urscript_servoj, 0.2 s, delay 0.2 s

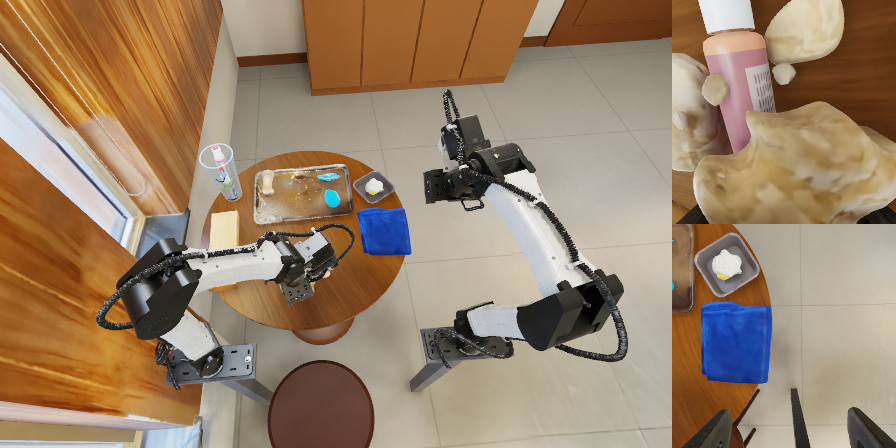R joints 13 72 79 -69 6 12, 284 -262 249, 47 0 -88, 0 -100 0, 69. L joints -58 91 51 -45 -17 15, 186 107 38, 28 9 -96, -91 -30 -30, 75. Camera -193 2 900, 53 -2 -85, -7 -100 -3
servoj([0.2284, 1.2604, 1.3808, -1.2100, 0.1043, 0.2042]) # right
rq_move(68) # right
servoj([-1.0071, 1.5962, 0.8883, -0.7827, -0.2913, 0.2589]) # left
rq_move(50) # left

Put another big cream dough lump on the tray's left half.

rq_move(67) # right
servoj([-0.9635, 1.5460, 1.0762, -1.0353, -0.2657, 0.1951]) # left
rq_move(61) # left
